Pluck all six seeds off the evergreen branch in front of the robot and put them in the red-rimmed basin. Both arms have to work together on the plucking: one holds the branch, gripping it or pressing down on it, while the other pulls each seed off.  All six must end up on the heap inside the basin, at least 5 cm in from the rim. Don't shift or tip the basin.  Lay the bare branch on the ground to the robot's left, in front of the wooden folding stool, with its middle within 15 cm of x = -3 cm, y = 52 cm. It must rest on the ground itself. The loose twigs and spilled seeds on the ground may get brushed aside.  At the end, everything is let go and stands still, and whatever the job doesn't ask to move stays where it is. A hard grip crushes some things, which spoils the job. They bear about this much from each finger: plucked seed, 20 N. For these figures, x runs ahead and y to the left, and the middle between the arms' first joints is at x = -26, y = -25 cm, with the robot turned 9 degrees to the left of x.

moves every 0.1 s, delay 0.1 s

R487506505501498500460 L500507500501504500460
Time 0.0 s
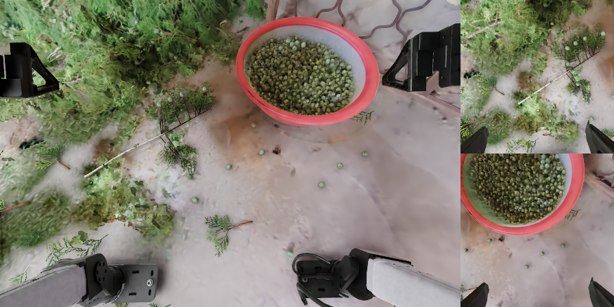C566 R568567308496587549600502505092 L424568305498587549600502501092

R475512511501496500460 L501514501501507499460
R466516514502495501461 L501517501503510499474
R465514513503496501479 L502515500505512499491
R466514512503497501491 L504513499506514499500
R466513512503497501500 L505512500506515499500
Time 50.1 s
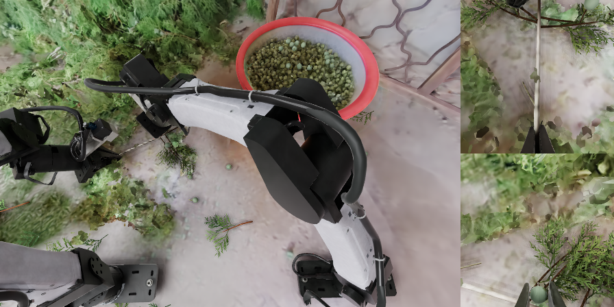C566 R449632331456582536564501577016 L426638306556574537555501416003

R521444508501506502500
R532442512502508503500 L499500502
R537442520505510505500 L499500502
R540447519506511506500 L499500502
R530461511505508504500
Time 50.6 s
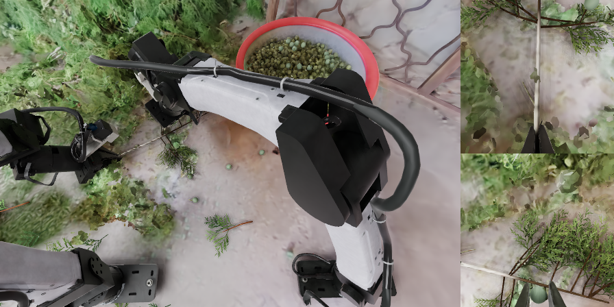C566 R459623333460584536570502572016 L427638306556574537554501416003

R531467509504508503500
R534469510504508502500
R541466512504510502500
R532464512505508503500
R533464510505508503500
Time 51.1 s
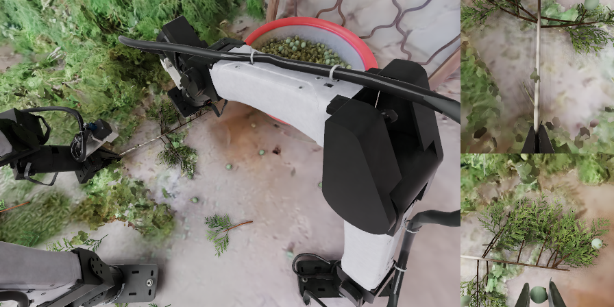C566 R473619337464584541577502563016 L426638306556574537555501416003

R536468509504508502500
R543469510504510502500
R534470509504508502500
R533470508504508502500
R535470508504508502500
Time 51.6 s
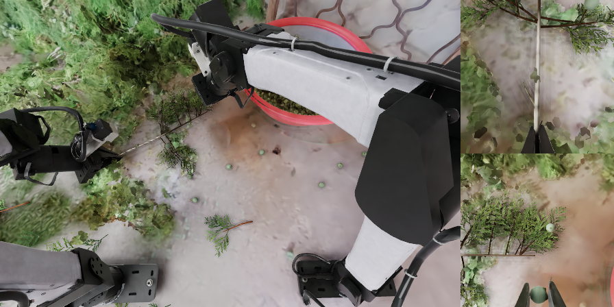C566 R487614342469583546584502554016 L426638306556574537555501416003

R543470509503510501500
R534472507504508502500
R533472507505507502500
R536473507504508502500
R543472510504509501500
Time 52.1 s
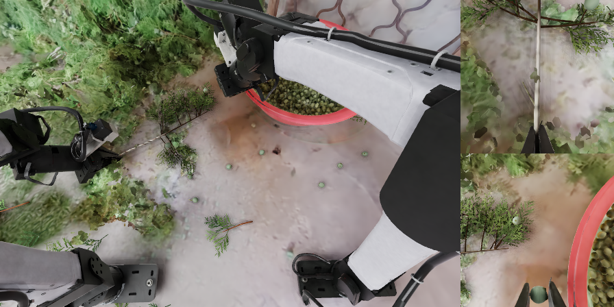C566 R500611345474584548589502545016 L426638306556574537555501416003

R534473507504507501500
R532474505504506501500
R534476505504507501500
R543477507504509501500
R533477504504506501500
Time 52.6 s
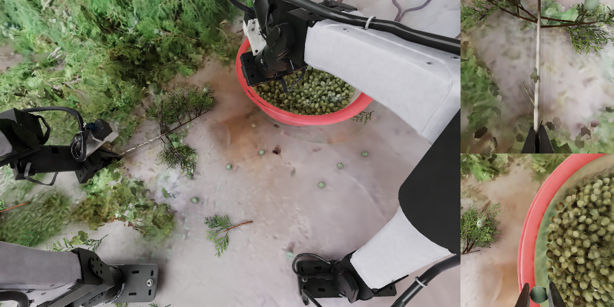C566 R517609350481584552595502532016 L426638306556574537555501416003

R532478504504506501500
R534479504504506501500
R542481506504508500500
R533481504504505500500
R531483504504505500500
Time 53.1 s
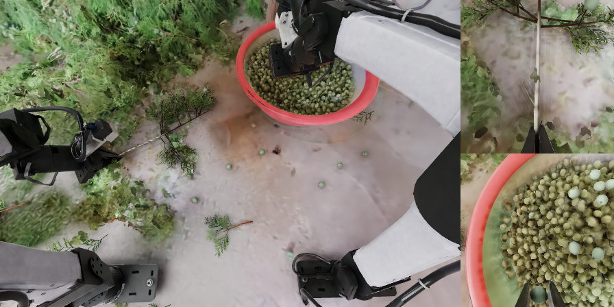C566 R532608353488584554598502520016 L426638306556574537555501416003

R533486505504505500500
R538489506504506500500
R530488505504504500500
R521494503504502500500
R514498503504501500500
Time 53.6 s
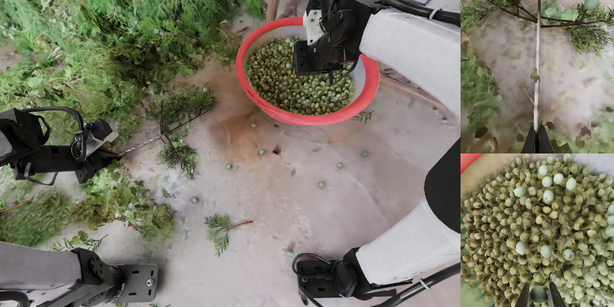C566 R544609356493583555599501510016 L426638306556574537555501416003

R513501501
R512500501502501500500
R510500501
R508500501
R507501501501500500500
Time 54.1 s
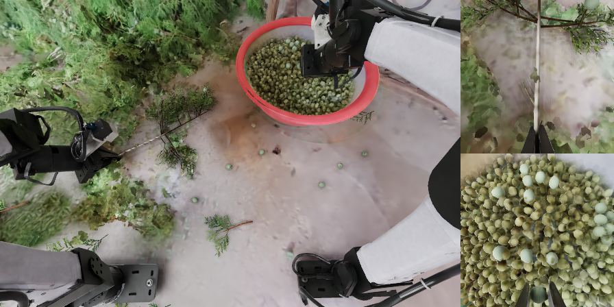C566 R549612357495582557600501507016 L426638306556574537555501416003

R506502501
R506503501
R507504501501500500500
R505503500
R503500500
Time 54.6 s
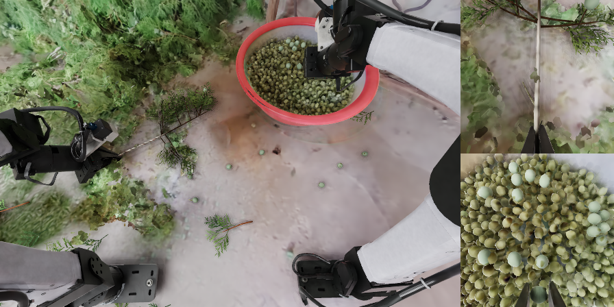C566 R552614357496582558600501505016 L426638306556574537555501416003

R501498500
R501497500
R501497500
R501497500
R501497500
R500497500
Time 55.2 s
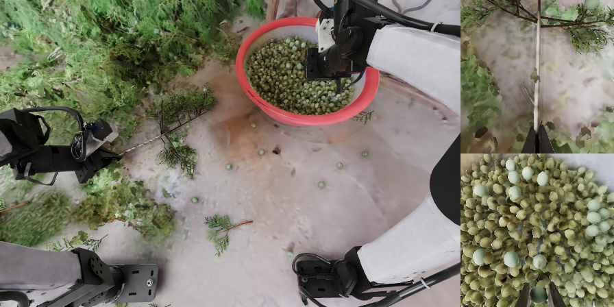C566 R552615357496582558600501505016 L426638306556574537555501416003

R499497500
R499497500
R500497500
R500497500
R500497500
R500497500
R500497500
R500497500
R500497500
R500498500
R500498500
R500498500
R500498500
R500498500
R500498500
R500498500
R500498500
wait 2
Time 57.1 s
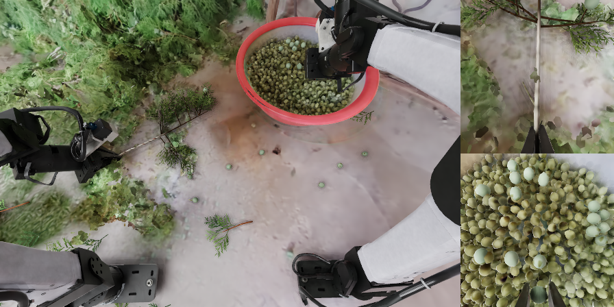C566 R552614357496581558600501506016 L426638306556574537555501416003

hold
hold
hold
R500496500500500500515
R500493500500500500515
R485478493500496500508
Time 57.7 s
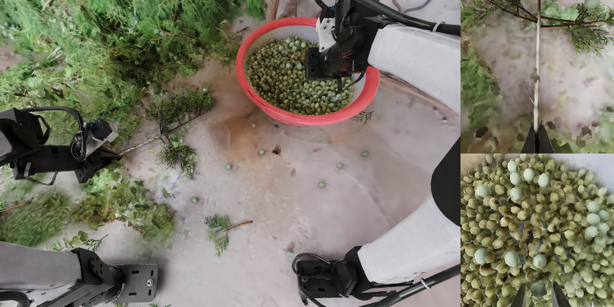C566 R552614357496582558600501506030 L426638306556574537555501416003

R469463486500492500500
R459460486503489501500
R453462491506487501500
R455475488504488501500
R469487493502492500500
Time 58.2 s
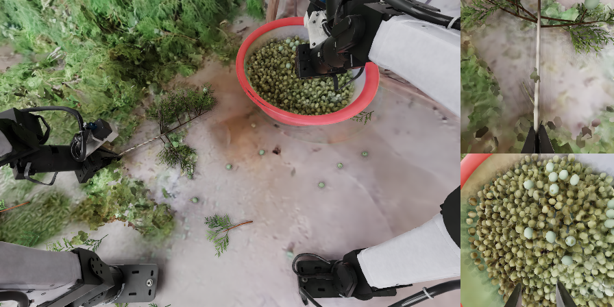C566 R540605349489582556598501518030 L426638306556574537555501416003

R469493490501491500500
R466498486500490500500
R459501481500489500500
R469503485499491500500
R470505485499491500500
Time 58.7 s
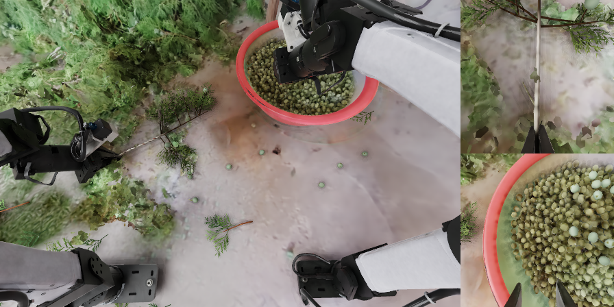C566 R527603345482581556596501529030 L426638306556574537555501416003

R467506484499491500500
R460507479499489499500
R468505485499492499500
R470505485500492500500
R468506484500492500500
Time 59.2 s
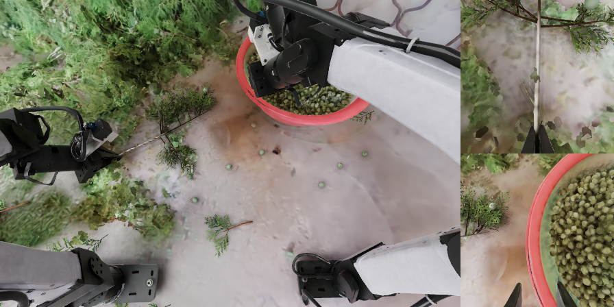C566 R514604339475581553591501541030 L426638306556574537555501416003

R462507480499490499500
R471506485499493499500
R472507486499493499500
R468509484499492500500
R462511480499491499500
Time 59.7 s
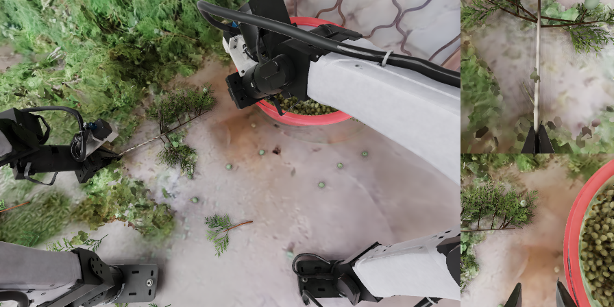C566 R502605333469581550586501551030 L426638306556574537555501416003

R471512484498493499500
R472514485497493498500
R469517484497493498500
R461519481497491498500
R469518486497493498500
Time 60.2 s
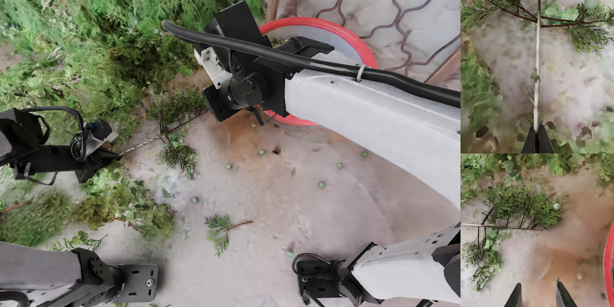C566 R488606325461580546578502563030 L426638306556574537555501416003

R470517488498494498500
R465515487499493498500
R459516484499491498500
R467513489499493498500
R467509492500493499500
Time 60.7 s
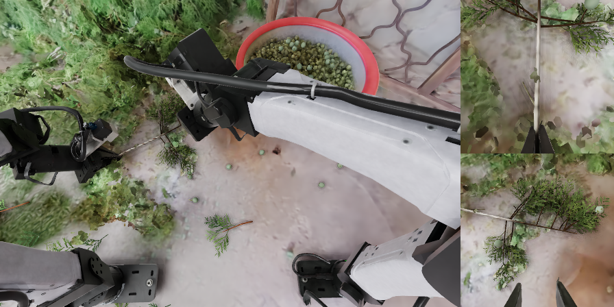C566 R477611318458582540570502571030 L426638306556574537555501416003

R462507491501492500500
R455510488501490500500
R465511490500493499500
R470519492500494499500
R471525494500494500500
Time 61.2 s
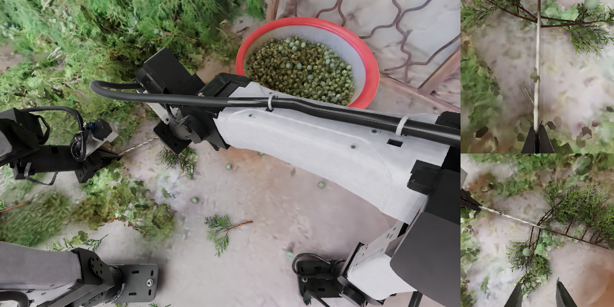C566 R466614313454581536563502578030 L426638306556574537555501416003

R472531492500494499500
R481536495498496497500
R490536500498498496500
R495536503498499496500
R498535502498499496500
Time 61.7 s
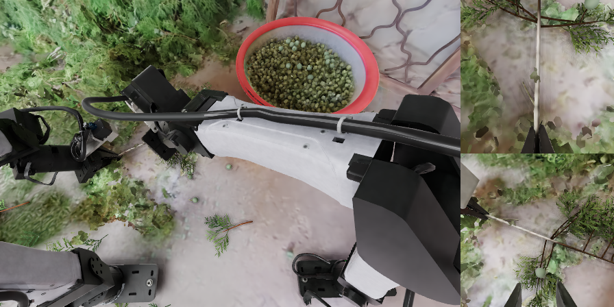C566 R457620313450579536560502580030 L426638306556574537555501416003

R500534500498499495500
R501532500497499495500
R501530500497499495500
R501529501498500495500
R502529502498500496500
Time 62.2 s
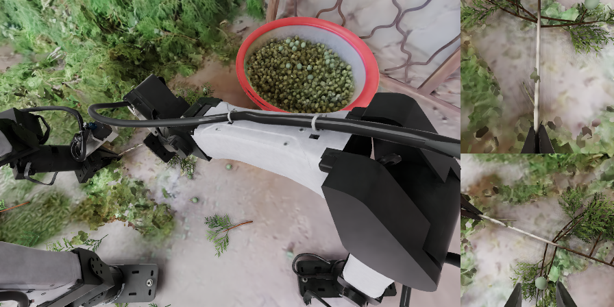C566 R457625314450579536560502580030 L426638306556574537555501416003

R503530502498500495500
R504528501497500495500
R504525500497500495500
R504522500498500496500
R503521500498500496500
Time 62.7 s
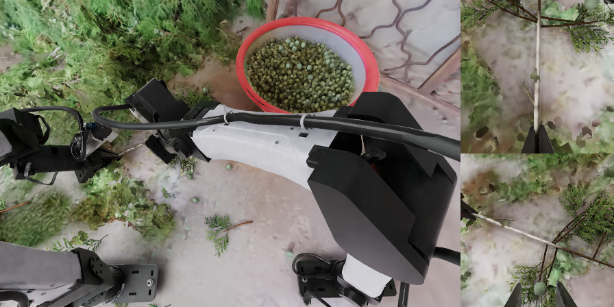C566 R456627314450579536560502580030 L426638306556574537555501416003

R503521500498500495500
R503520500498500495500
R503516500498500496500
R501508500
R500501501
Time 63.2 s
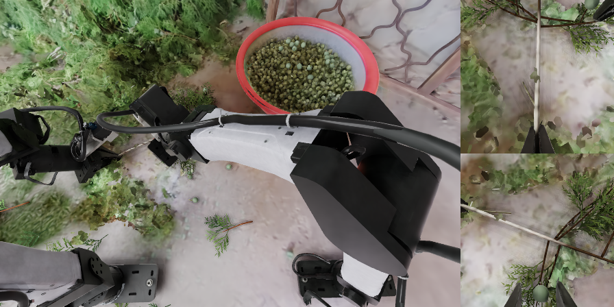C566 R457632314453581534560501580030 L426638306556574537555501416003

hold
R499499501
R498498502
R498497502
R498497502
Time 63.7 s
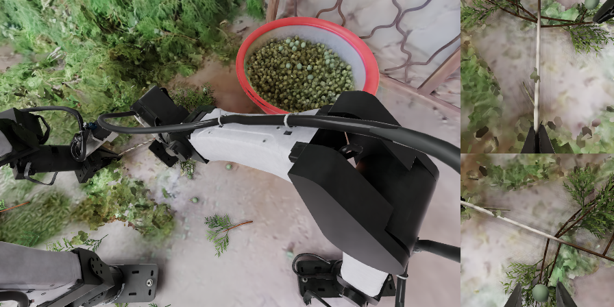C566 R458633313454582533560501580030 L426638306556574537555501416003

R498496502
R498496502
R498497501
R498497501
R499498501
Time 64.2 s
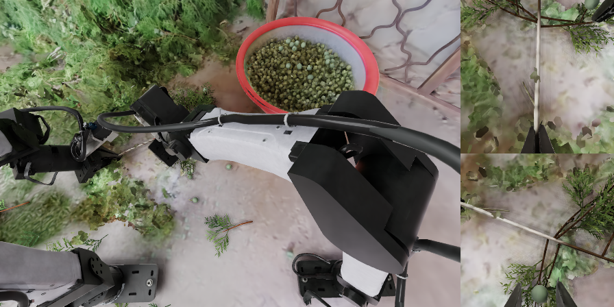C566 R457633314453582534560501580030 L426638306556574537555501416003

hold
hold
hold
R500500500500500500495
R500500499500500500495
R500500500500500500494
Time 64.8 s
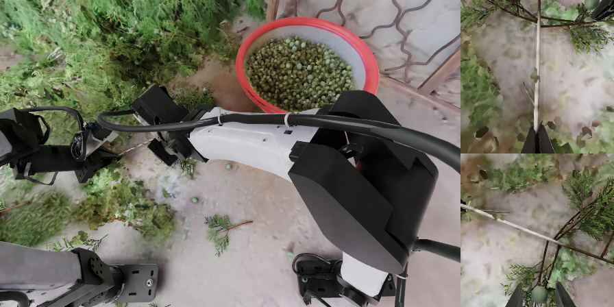C566 R457632314453582534560501580027 L426638306556574537555501416003

R500500500500500500494
R500500499500500500494
R500500499500500500494
R500500500500500500494
R500500499500500500495
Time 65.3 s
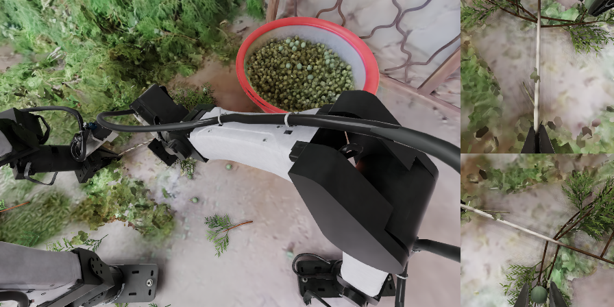C566 R457632314453582534560501580016 L426638306556574537555501416003

hold
hold
hold
R500488499
R500476499
R509461504500502501500
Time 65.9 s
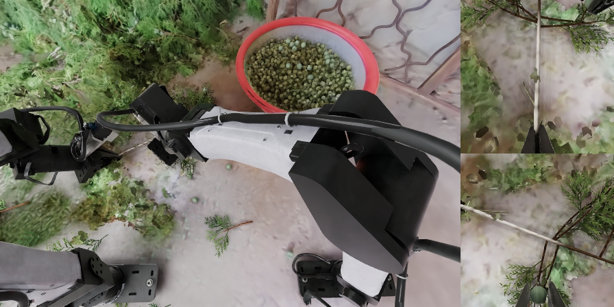C566 R457632314454582533560501580015 L426638306556574537555501416003

R518449510501504502500
R525447519503508504500
R528449525505510506500
R531460523505510505500
R535469521503510504500
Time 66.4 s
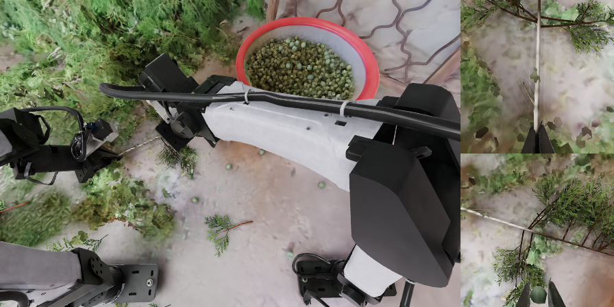C566 R467620319458583536566501575015 L426638306556574537555501416003

R539476518502511502500
R541481516501511501500
R542485514500511501500
R544487514500511500500
R543487513499511500500
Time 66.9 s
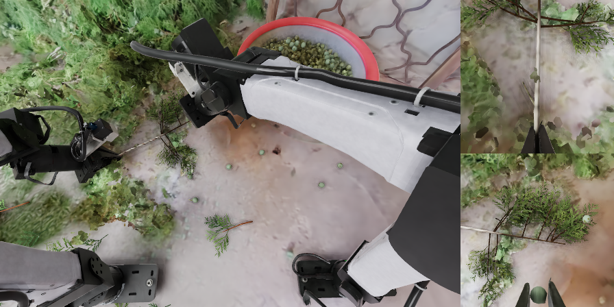C566 R482612329462582544576501564015 L426638306556574537555501416003

R543487513500511500500
R542486514500511501500
R541486514501511501500
R541486513501511501500
R541486513501511501500
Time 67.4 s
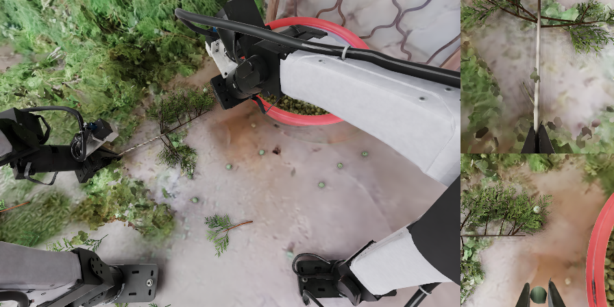C566 R499608337470582548585501552015 L426638306556574537555501416003

R541486513501510501500
R541485515501511501500
R540484516502510501500
R537481517503510502500
R537480520504510502500
